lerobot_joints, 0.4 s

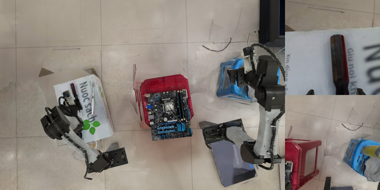R joints -13 77 98 -83 -5 -10, 276 -353 765, 47 -1 -88, -1 -100 1, 93. L joints 29 156 47 61 21 21, 374 452 264, 72 0 -69, 0 -100 1, 46. Camera 230 64 1794, 4 -1 -100, -24 -97 0
{"right_j1.pos": -12.6, "right_j2.pos": 76.9, "right_j3.pos": 98.0, "right_j4.pos": -83.4, "right_j5.pos": -5.2, "right_j6.pos": -10.4, "right_grip.pos": 100, "left_j1.pos": 29.3, "left_j2.pos": 155.9, "left_j3.pos": 47.2, "left_j4.pos": 61.1, "left_j5.pos": 21.1, "left_j6.pos": 20.8, "left_grip.pos": 49}

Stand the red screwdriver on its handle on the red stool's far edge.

{"right_j1.pos": -12.6, "right_j2.pos": 76.9, "right_j3.pos": 98.0, "right_j4.pos": -83.4, "right_j5.pos": -5.2, "right_j6.pos": -10.4, "right_grip.pos": 100, "left_j1.pos": 25.2, "left_j2.pos": 157.8, "left_j3.pos": 52.1, "left_j4.pos": 60.3, "left_j5.pos": 17.1, "left_j6.pos": 15.8, "left_grip.pos": 49}
